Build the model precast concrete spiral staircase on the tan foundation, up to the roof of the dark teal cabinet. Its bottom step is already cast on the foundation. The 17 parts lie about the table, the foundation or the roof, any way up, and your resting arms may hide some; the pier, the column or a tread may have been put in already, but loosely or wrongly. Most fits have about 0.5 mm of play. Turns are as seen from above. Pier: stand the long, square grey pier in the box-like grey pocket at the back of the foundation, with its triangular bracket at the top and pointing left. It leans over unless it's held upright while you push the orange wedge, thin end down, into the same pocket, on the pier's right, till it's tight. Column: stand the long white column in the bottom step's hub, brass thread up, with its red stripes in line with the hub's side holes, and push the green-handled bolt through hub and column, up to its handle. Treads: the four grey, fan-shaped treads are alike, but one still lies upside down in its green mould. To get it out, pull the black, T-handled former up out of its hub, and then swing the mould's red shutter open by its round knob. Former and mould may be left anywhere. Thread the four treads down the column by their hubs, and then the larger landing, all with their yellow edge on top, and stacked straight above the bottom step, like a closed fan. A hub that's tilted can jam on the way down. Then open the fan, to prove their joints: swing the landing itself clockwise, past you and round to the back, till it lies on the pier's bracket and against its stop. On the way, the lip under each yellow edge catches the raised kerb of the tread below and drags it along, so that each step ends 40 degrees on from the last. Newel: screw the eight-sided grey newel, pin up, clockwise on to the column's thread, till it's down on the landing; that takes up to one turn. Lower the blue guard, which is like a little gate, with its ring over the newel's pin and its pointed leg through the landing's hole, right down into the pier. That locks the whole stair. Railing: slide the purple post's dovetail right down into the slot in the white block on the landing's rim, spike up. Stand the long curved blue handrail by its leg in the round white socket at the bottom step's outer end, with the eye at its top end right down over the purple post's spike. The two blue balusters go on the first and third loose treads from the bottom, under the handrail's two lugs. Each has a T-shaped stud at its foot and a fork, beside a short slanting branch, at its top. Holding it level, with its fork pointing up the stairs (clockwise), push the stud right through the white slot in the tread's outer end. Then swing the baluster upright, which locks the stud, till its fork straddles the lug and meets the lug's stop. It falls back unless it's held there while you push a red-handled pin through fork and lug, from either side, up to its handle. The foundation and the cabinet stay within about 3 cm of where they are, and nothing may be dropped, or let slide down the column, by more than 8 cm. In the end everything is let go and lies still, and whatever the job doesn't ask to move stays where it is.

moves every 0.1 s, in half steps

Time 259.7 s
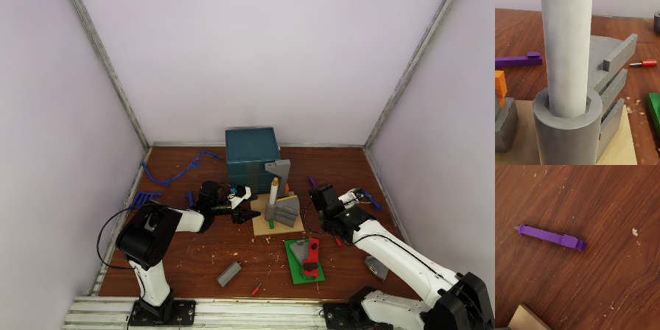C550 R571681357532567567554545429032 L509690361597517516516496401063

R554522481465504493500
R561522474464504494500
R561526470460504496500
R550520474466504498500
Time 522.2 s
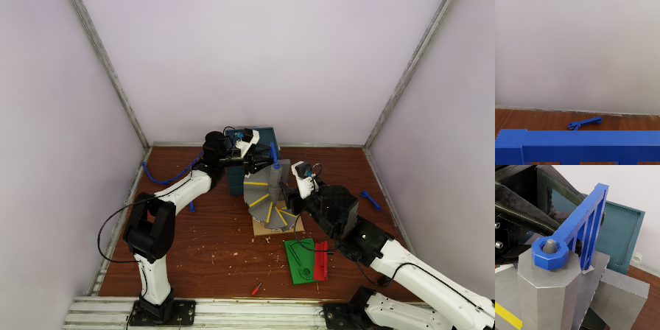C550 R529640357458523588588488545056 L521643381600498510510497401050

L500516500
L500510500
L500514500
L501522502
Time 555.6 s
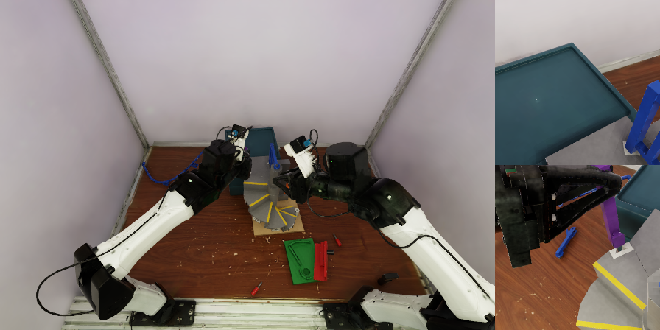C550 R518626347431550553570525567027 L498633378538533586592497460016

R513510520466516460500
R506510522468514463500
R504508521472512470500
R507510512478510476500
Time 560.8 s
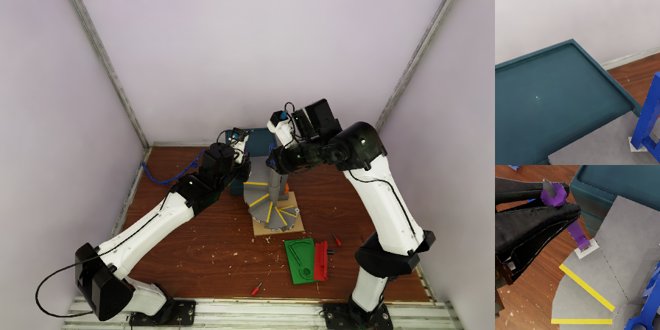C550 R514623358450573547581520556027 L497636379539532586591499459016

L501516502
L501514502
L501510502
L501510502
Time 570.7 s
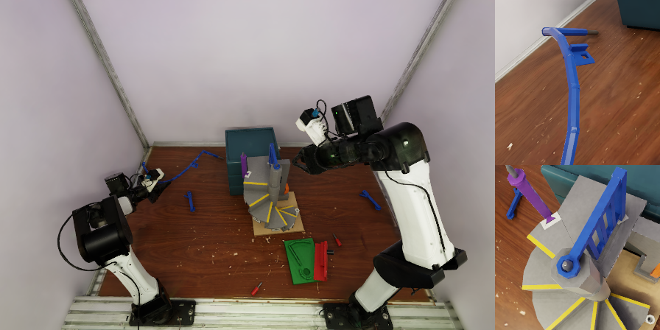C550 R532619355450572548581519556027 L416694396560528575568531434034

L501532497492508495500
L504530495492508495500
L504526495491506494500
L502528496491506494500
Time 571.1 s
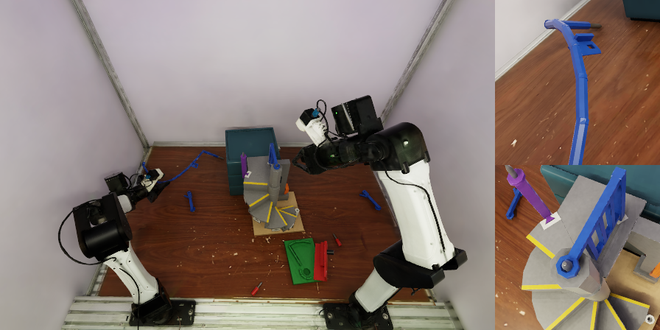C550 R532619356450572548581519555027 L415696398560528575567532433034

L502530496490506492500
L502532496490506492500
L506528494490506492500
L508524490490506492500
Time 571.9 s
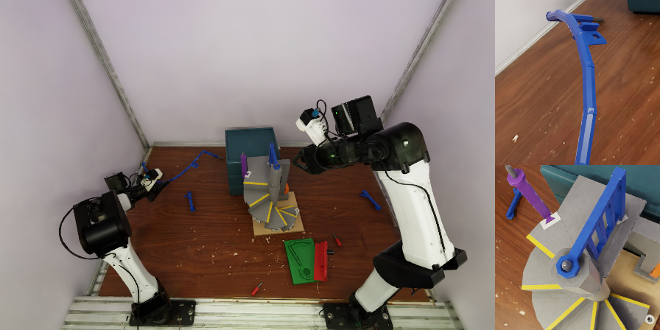C550 R532619356450572548581519555027 L414698399562528574567531432034

L512518488493504493500
L506512491495502496500
L504506495
L504504495
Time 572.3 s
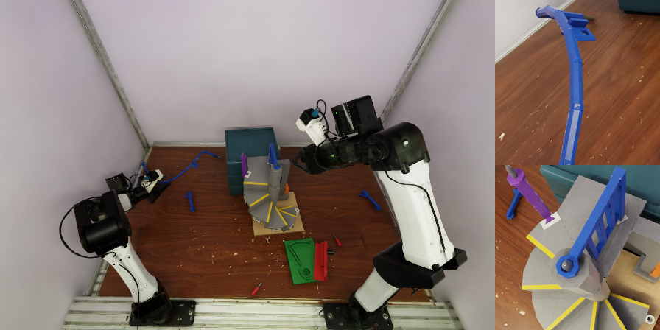C550 R532619356450572548581519555027 L415699398563529572566528431034

L502504496
L502502496
L502502496
L502504496
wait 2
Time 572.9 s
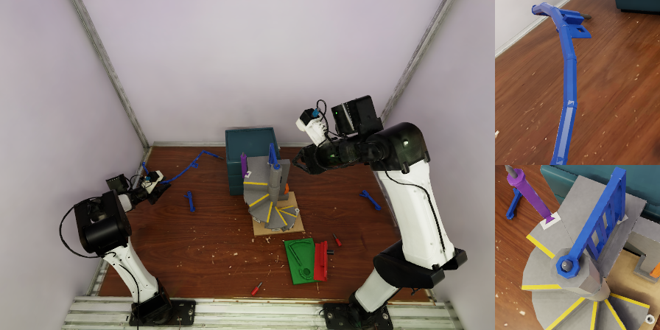C550 R532619356450572548581519555027 L415700398563529572567527430034

hold
L499496503
L499496503
L499496503
L499496503
L499496503
L499496503
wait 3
L514492519
L530486538503496501500
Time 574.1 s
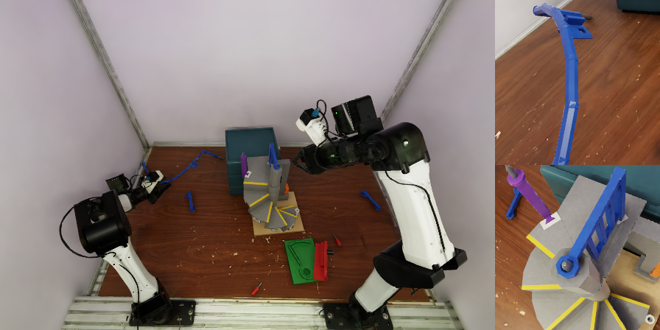C550 R532619356450572548581519555027 L415700398563529572567528431034

L543486551503496501500
L552490557
L535496546
L520504544500492500500
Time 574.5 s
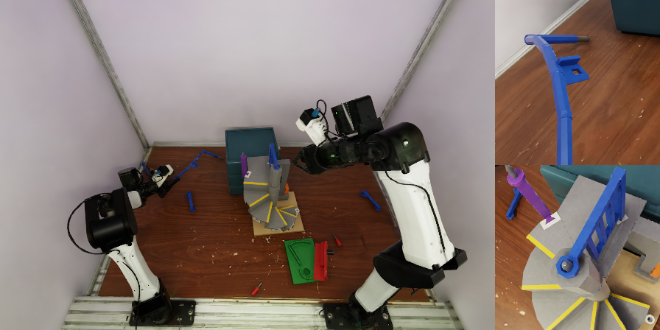C550 R532619356450572548581519555027 L424698404564528572566529430034

L512512539500492500500
L514514538
L512512530
L511508529
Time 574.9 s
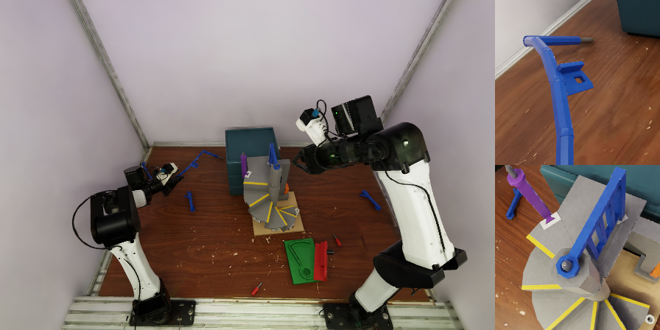C550 R532619356450572548581519555027 L427700408563528573567529431034

L507506526
L510506527500498500500
L507508524
L508510521
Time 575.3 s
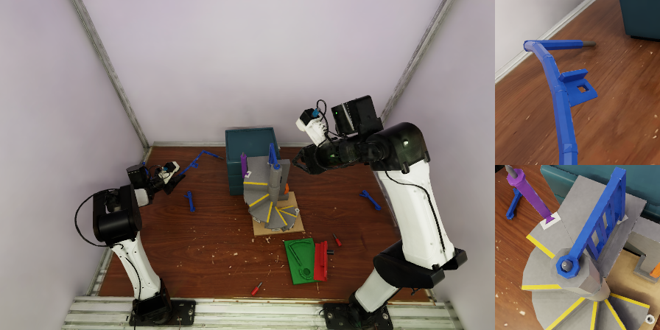C550 R532619356450572548581519555027 L428700410563528573567529431034

L508510521
L511512521
L507508519
L503506517
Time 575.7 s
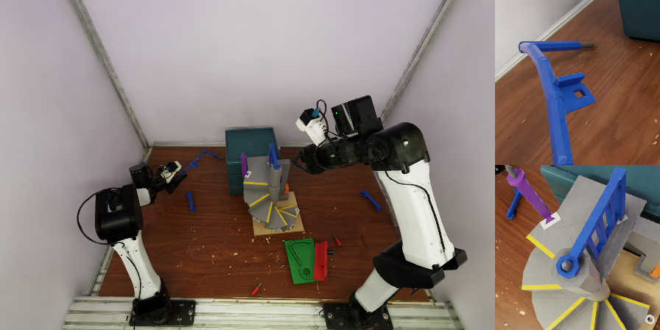C550 R532619356450572548581519555027 L430701411563528572567528431034

L499504514
L499504514
L498504513
L499504510
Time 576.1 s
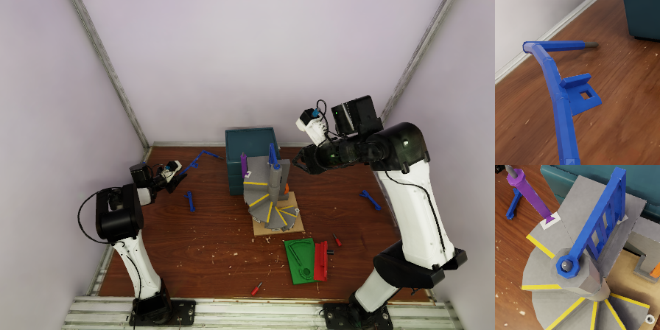C550 R532619356450572548581519555027 L429701412563528573567529432034

L500504504
hold
hold
hold
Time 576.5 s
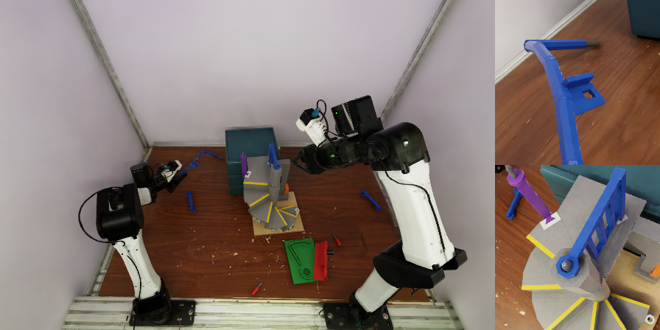C550 R532619356450572548581519555027 L429702412562528573567529432034

hold
L500500500500502500466
L500500500500502500466
L500500500500502500485
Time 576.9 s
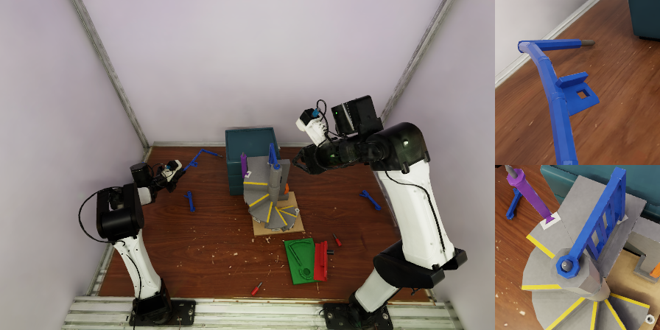C550 R532619356450572548581519555027 L429701413562528573567530432009

L501504497497502499491
L501502497497502499491
L501502497497502499491
L501502497
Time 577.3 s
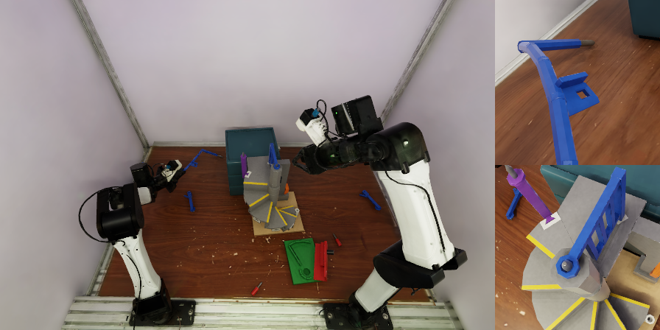C550 R532619356450572548581519555027 L429701413562528573567529432009

L501502497
L502502496
L501502497
hold
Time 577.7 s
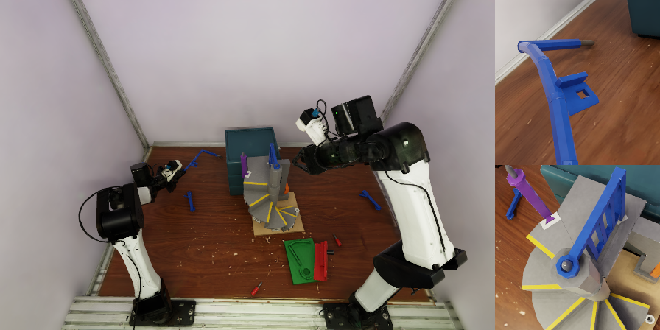C550 R532619356450572548581519555027 L429702413562528573567529431009

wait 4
R516506507504508500500 L502486496495498496491
R531510512509514499500 L501470494491496496491
R556524508511522495500 L506458501488490496491
R575520501516528495500 L510444505483484496491
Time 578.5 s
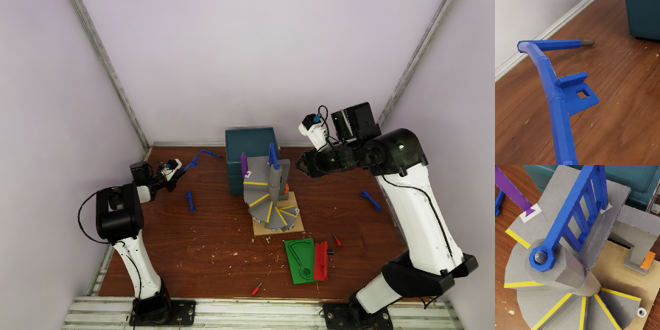C550 R536625356455574550585517550027 L430700412562530572568525431009

R581518497517530497500 L513438510485480498491
R581522497517530497500 L520430518488476500491
R578528501513528494500 L522422524493472504491
R581538502512528493500 L521412527497468507491
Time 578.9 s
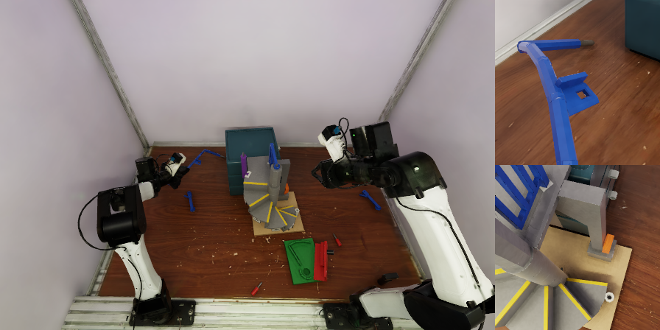C550 R549631354465572559591513538027 L435697413558538572573514433009

R559524504510522494500 L511418526502472508491
R558526499510520494500 L508412525506472506491
R563526499512522493500 L507408524506470506491
R578540494509526492500 L516400523506468506491
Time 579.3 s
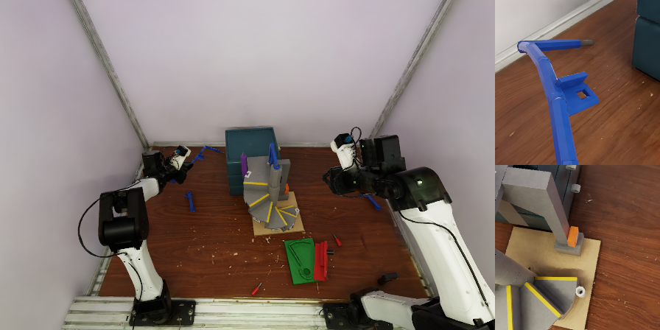C550 R559637354474572564596510527027 L439692415551543575579511440009

R560526494507520493500 L514404519511476507491
R558524495509518492500 L512398516513474506491
R562530497509520492500 L508398514515472505491
R579546491507524489500 L512392512515470505491
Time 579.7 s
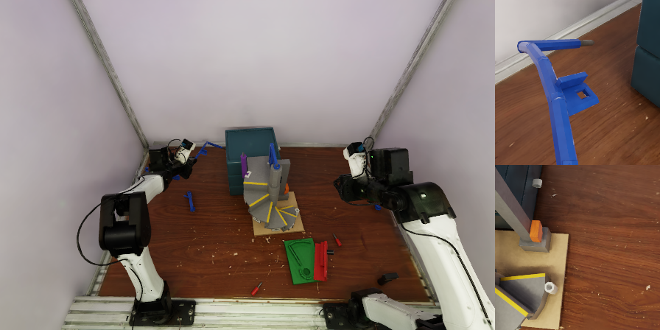C550 R569643353484571568599507516027 L444685416544545577584510446009

R559530492508518490500 L510398513518476506491
R555526494508516490500 L513384510519474505491
R560532494508516490500 L514376508520470502491
R559534492505516490500 L514382503520472502491
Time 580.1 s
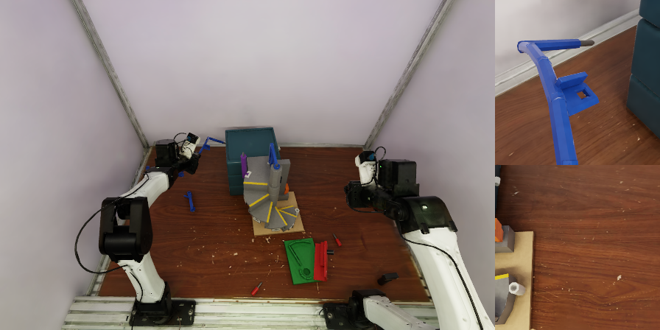C550 R578649351494571571600504505027 L450678416538546581588510453009

R548530490502514492500 L520370497523474503491
R535522492502510492500 L519366493524472501491
R528518492501508494500 L510378494522474501491
R521514492501504494500 L517376485523474500491
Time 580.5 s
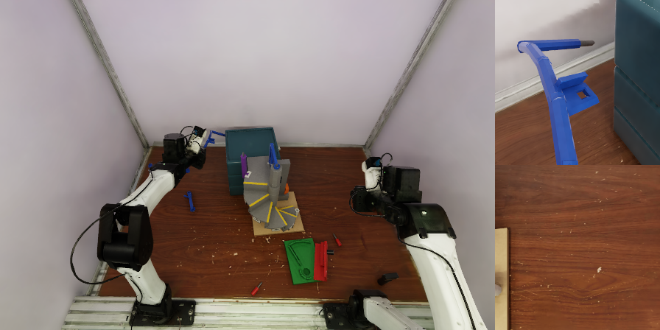C550 R583653350499571571600502499027 L456668415532544584591511459009

R510506494 L518374480524474501491
R506504494 L514386480524478501491
R504504495 L520378476525480503491
R506504494 L521376473526482505491
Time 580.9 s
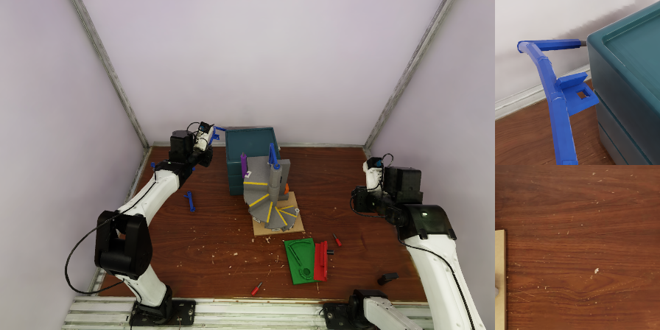C550 R584653350500570571600502498027 L462660411528542586592513463009

R506506494 L513386476525482506491
R504504495 L519382470527486509491
R502502496 L521380466527488514491
L514390470526488512491
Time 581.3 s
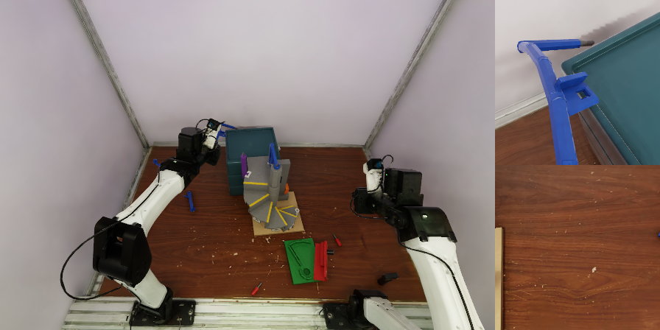C550 R584653350500570571600501499027 L470652407526541587592518464009

L520386464528492515491
L518384461529492520491
L511392465526492519491
L514388458527494521491
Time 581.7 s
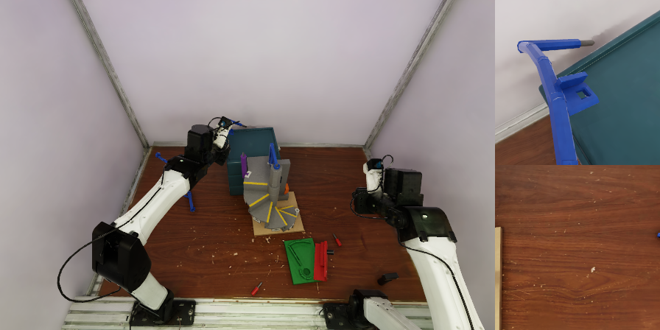C550 R584653350501570571600500499027 L478645402526540588589527462009

L514386454526496524491
L507398458525494522491
L513396452524498520491
L513398445523498521491
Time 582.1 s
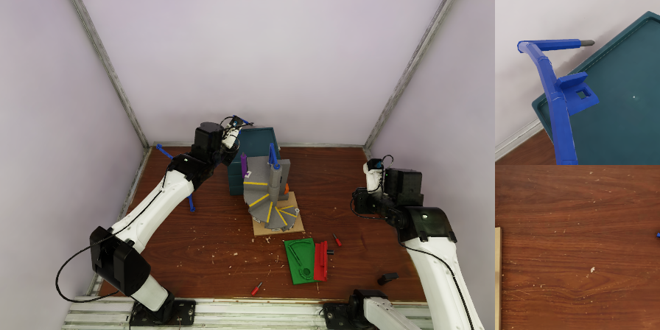C550 R584653350501570571600500499027 L484638396526539588583538459009

L507406451520498518491
L512408443518500517491
L511412437515502517491
L506420445514502515491
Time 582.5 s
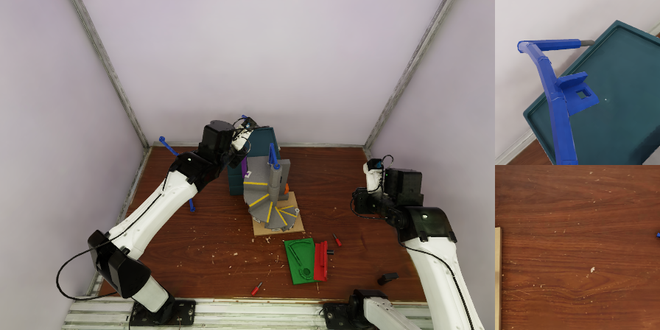C550 R584653350501570571600500499027 L492631388528541587576545454009

L513426441509506511491
L515434437504508510491
L510440444504506507491
L525450445503508505491
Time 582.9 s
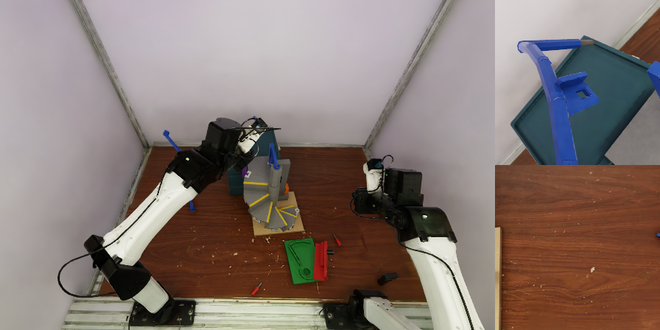C550 R584653350501570571600500499027 L497624379535544583570547446009

L532466450500510507491
L529472459500508507491
L539470464503510505491
L547470466508510505491
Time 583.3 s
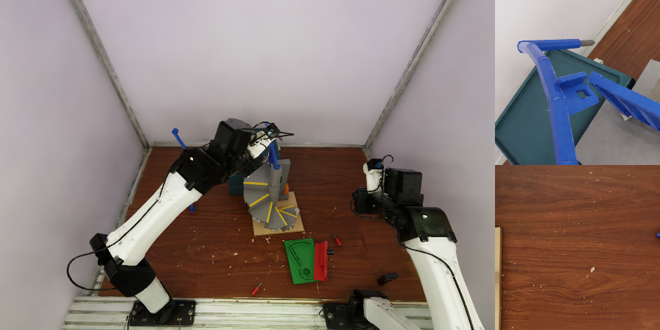C550 R584653350501570571600500499027 L505623371541549577562547438009

L543468474511508503491
L550472474512508504491
L550474479516508507491
L540470485518506506491
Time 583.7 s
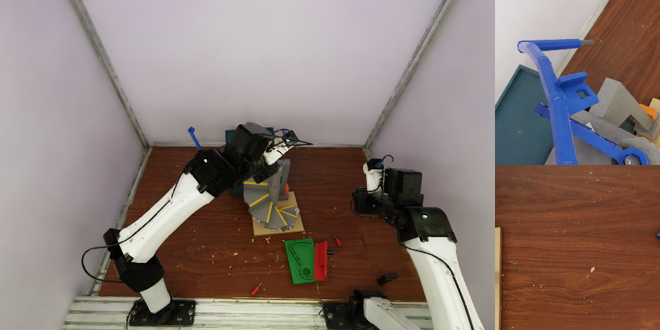C550 R584653350501570571600500499027 L516624365547551573554548431009

L543482478518508510491
L541490475516508514491
L534486479516504511491
L530500472513506518491
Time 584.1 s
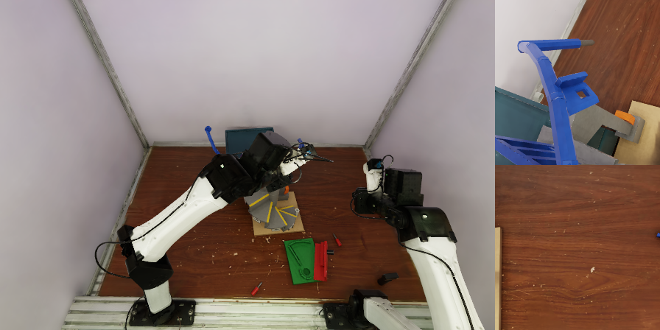C550 R584653350501570571600500499027 L525627359550554568544553427009

L520512467512506523491
L512520462511508529491
L508526460510508531491
L500528465510506531491
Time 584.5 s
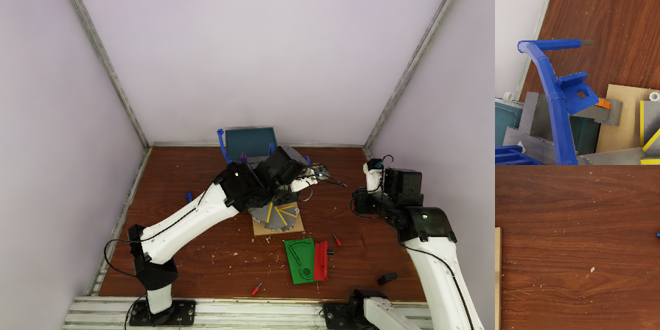C550 R584653350501570571600500499027 L529635350547562563529557423009

L494530471510506531491
L490530476511506533491
L489534479510506536491
L493540481510506536491
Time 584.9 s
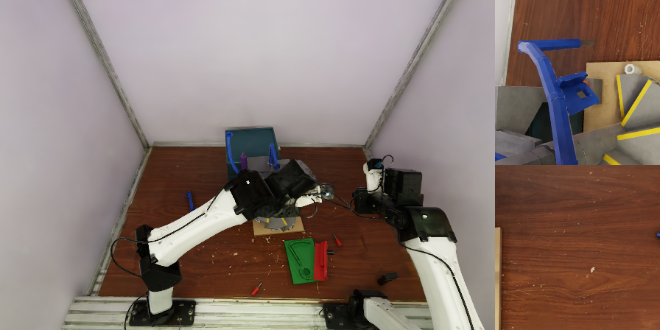C550 R584653350501570571600500499027 L530643344540571558513559420009

L497540483512506535491
L501536490514506527491
L502528499517504520491
L500518507516500514491
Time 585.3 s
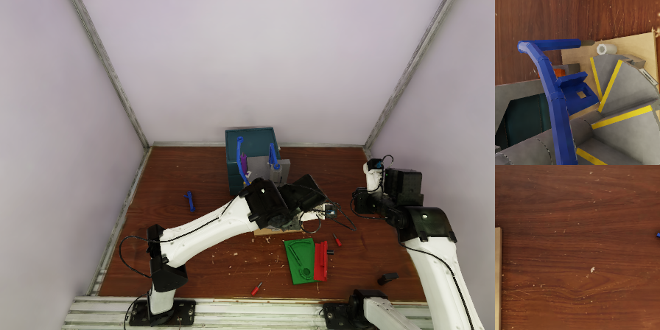C550 R584653350501570571600500499027 L530652339533577555499559419009

L501514513516498507491
L503508517516496499491
L503508517516496499491
L502494515517496494491
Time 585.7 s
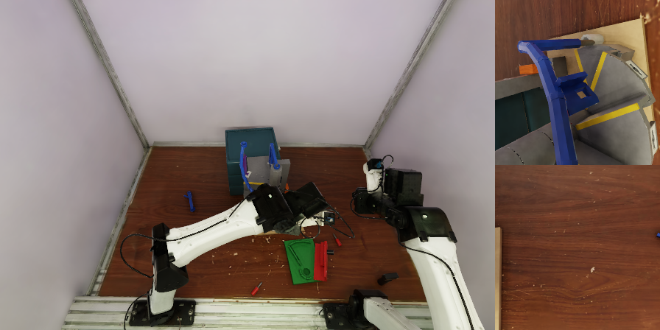C550 R584653350501570571600500499027 L530659339529579554495557418009

L499480514518496491491
L497478514517496494491
L493470511518496491491
L493468511518496491491
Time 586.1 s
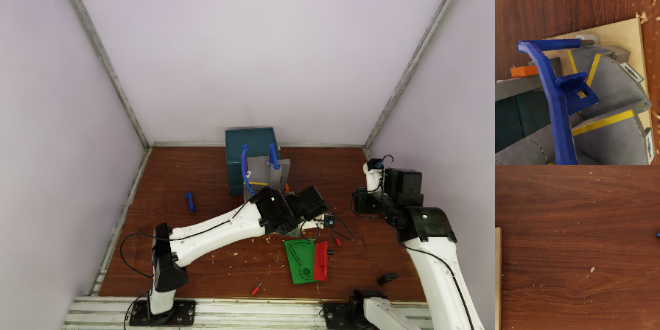C550 R584653350501570571600500499027 L531663339528580554495557418009

L490468511518496491491
L491458512518496491491
L491452512518496491491
L490450513518496491491
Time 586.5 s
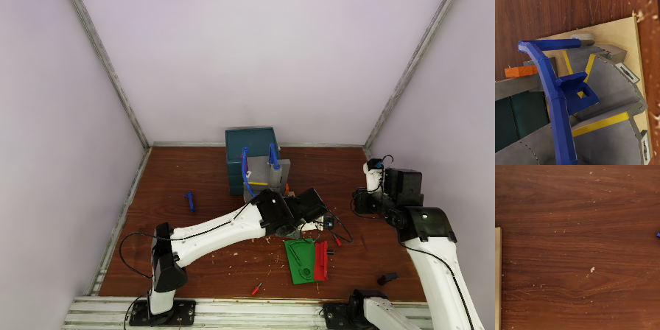C550 R584653350501570571600500499027 L531665339527580554494557418009

L491450512518496491491
L490450513518496491491
L491454512518496491491
L495468510513496494491
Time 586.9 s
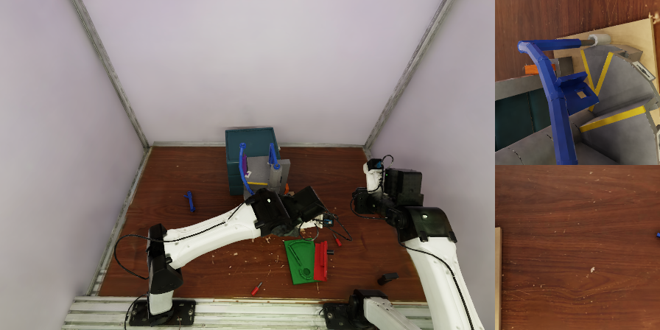C550 R584653350501570571600500499027 L530659340530576558497562422009

L498488508508498498491
L502506503
L503510501
L502508499
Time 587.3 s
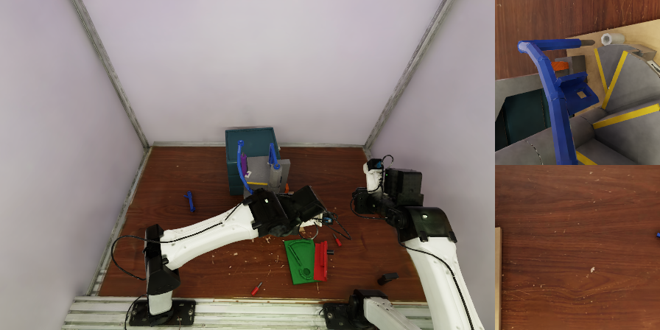C550 R584653350501570571600500499027 L529658341530574561498564423009

L502506499
L502506499
L502506499
L502506499
L502506499
L502506499
L502506499
L502506499
L502504499
L502504499
L502504499
L502504499
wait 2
L504508500
L506514501498502501491
L506514501
L506516501497502502491
